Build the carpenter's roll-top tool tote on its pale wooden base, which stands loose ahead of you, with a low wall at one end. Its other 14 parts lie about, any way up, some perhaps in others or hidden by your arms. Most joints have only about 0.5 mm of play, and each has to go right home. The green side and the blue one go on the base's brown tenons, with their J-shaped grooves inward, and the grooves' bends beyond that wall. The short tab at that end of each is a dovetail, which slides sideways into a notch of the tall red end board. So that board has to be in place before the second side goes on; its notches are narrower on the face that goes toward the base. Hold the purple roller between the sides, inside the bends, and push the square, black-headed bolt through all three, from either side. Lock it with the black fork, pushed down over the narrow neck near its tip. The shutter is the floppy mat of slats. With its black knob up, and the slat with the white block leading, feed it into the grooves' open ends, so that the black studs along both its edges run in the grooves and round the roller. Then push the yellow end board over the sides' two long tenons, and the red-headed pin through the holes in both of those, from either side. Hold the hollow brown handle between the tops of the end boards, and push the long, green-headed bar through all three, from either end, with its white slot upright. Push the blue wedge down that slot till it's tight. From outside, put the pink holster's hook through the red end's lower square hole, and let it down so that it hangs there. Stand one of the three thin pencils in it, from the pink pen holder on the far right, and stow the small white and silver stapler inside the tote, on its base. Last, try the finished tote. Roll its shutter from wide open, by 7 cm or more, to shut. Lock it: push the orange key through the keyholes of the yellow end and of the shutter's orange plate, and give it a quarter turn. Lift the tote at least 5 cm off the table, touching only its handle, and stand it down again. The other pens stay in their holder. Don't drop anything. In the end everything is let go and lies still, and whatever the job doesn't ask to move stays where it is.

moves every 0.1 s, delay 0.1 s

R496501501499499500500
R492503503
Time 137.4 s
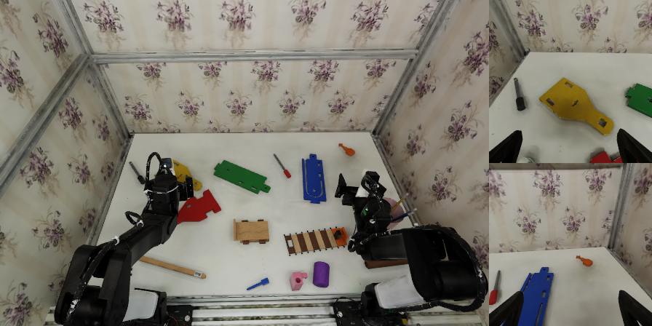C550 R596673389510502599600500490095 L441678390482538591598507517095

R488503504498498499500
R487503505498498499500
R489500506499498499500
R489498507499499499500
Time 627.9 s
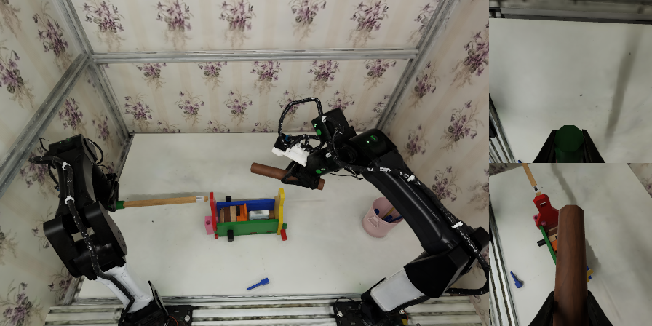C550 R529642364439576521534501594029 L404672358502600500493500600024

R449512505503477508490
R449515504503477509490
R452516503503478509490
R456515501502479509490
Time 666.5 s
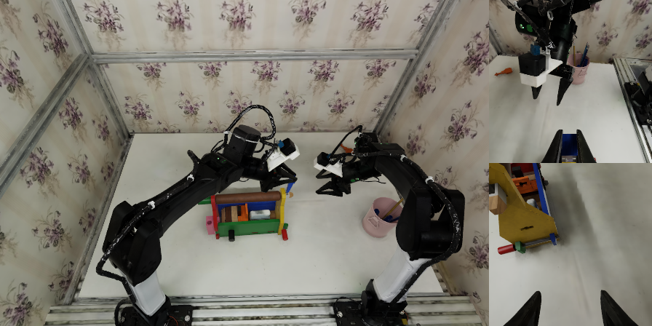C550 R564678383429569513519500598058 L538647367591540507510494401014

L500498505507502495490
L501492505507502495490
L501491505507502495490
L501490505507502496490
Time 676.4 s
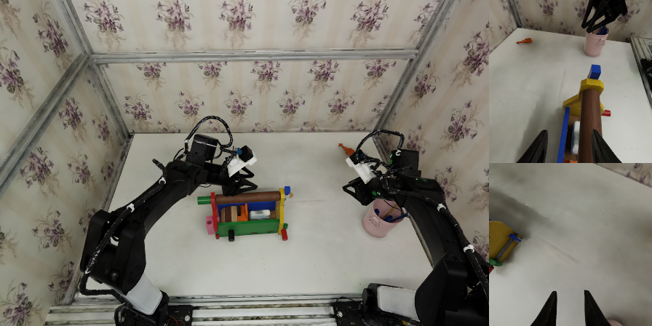C550 R585669376460572557583502556026 L509659374586547517522495402044

R516494502503517498500 L470467497509503499500
R517494501503519498500 L463466499509502500500
R513494501503514499500 L472465499510502499500
R515492502504515499500 L473468496510502499500
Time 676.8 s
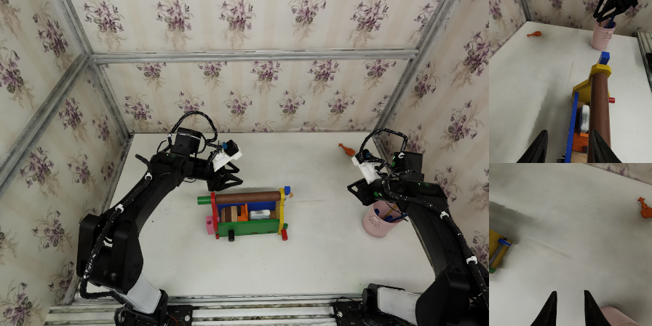C550 R589668375470573562591501542026 L496656377583552521527497404044

R515493502504516498500 L470472494509502500500
R517492501504519498500 L462472496509501501500
R514492502504515498500 L471471498509501500500
R513492502504515498500 L474475494509502501500
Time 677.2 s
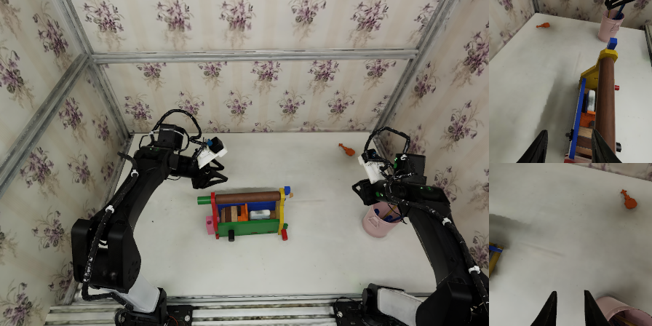C550 R592667374479573565596501529026 L484655378579556525531498405044

R514493502504516498500 L472481492508501502500
R515491500504518498500 L464484493507500503500
R513492501504515498500 L471482495508500502500
R514492501504515498500 L474486492508500503500
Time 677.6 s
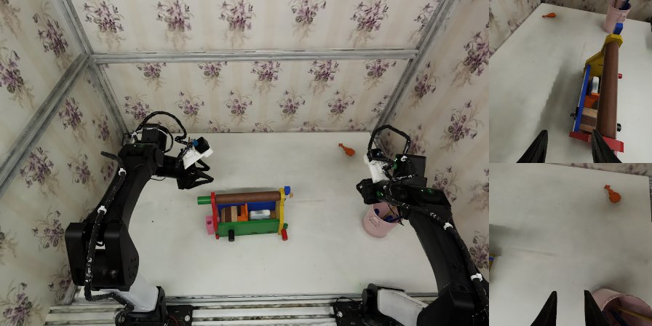C550 R595666373489573567599500517026 L473655377576559527534498406044

R515493501504517498500 L473495489507499504500
R516491500504519498500 L467501487506498505500
R513491500504515498500 L474498489506498504500
R514491499504516498500 L480503486505499504500
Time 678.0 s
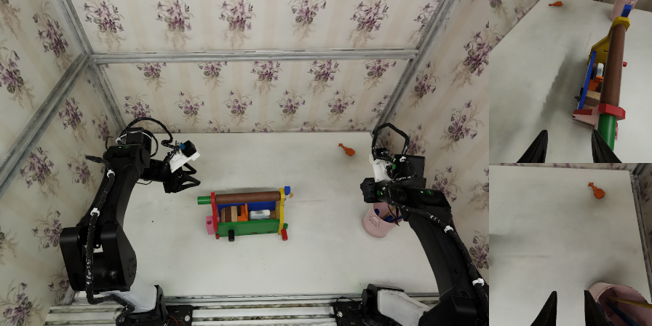C550 R598665373497574568600499505026 L465658375573562529538498408044

R515491499504517498500 L483510483505499504500
R515490498504519498500 L479517480504498505500
R513489499504515498500 L483508487506498504500
R515488499505516498500 L487508489507499504500
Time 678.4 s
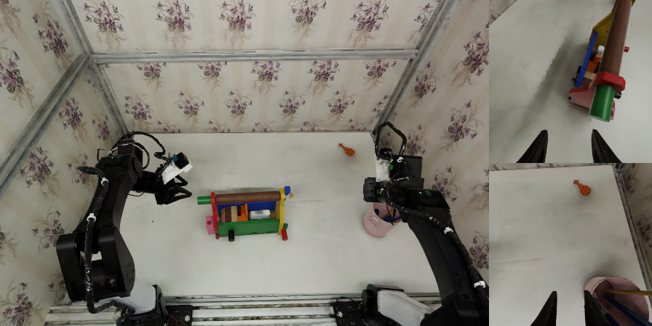C550 R600665372507574566600499490026 L458667368568568528543495410044

R516486499505518498500 L489512487507499503500
R516485499505519497500 L488517485506499503500
R518483499506523497500 L485517487507498503500
R522482498506526497500 L484515490508499503500
